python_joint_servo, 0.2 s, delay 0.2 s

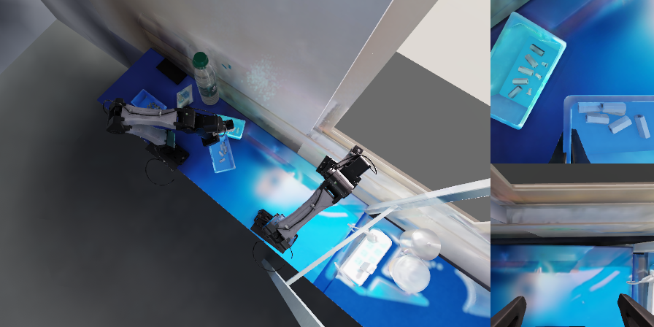R joints -13 77 99 -85 -5 -12, 275 -354 302, 46 0 -89, 1 -100 1, 92. L joints -54 62 51 -57 -1 -18, 146 122 128, 24 -27 -93, -60 -80 7, 3. Camera -108 -222 1348, 19 14 -97, 60 -80 0
right.servo_j([-0.230, 1.337, 1.734, -1.481, -0.092, -0.215])
right.gripper.move(0.092)
left.servo_j([-0.948, 1.087, 0.888, -0.996, -0.024, -0.308])
left.gripper.move(0.003)

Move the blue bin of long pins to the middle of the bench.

left.servo_j([-1.077, 1.515, 1.063, -0.631, -0.140, -0.487])
left.gripper.move(0.000)
